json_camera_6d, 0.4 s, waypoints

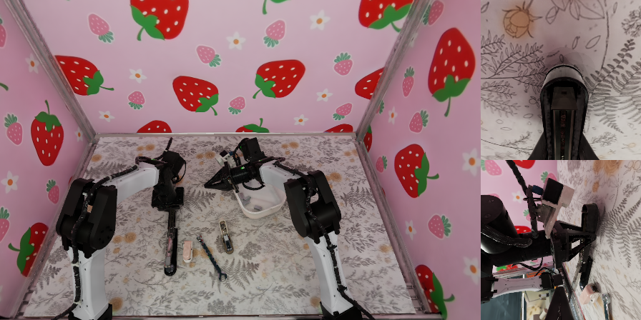R -104 82 924, -94 32 10, 28 60 75, 0. L -235 170 983, 1 59 81, 100 -8 5, 26. Camera 885, 0 -64 -77
{"right": {"position": [-0.104, 0.082, 0.924], "rotation": [-0.182, -0.736, 0.651, 0.277, 0.597, 0.753], "gripper": 0.000}, "left": {"position": [-0.235, 0.170, 0.983], "rotation": [-0.094, -0.801, 0.591, 0.995, -0.082, 0.048], "gripper": 0.026}}

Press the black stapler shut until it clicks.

{"right": {"position": [-0.104, 0.082, 0.923], "rotation": [-0.183, -0.735, 0.652, 0.276, 0.599, 0.752], "gripper": 0.000}, "left": {"position": [-0.235, 0.134, 0.965], "rotation": [-0.107, -0.972, 0.207, 0.993, -0.095, 0.068], "gripper": 0.008}}
